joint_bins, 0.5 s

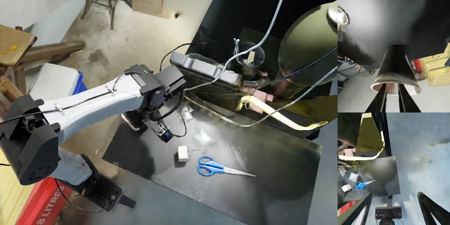R joints -14 76 99 -84 -5 -11, 273 -313 309, 48 -3 -88, -3 -100 1, 92. L joints -22 86 62 -68 -19 84, 244 219 100, 9 31 -95, -96 29 1, 22. Camera 25 -6 814, 34 19 -92, 48 -88 -1

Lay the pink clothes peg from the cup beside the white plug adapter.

128 128 128 128 128 128 255 132 129 119 140 128 132 57
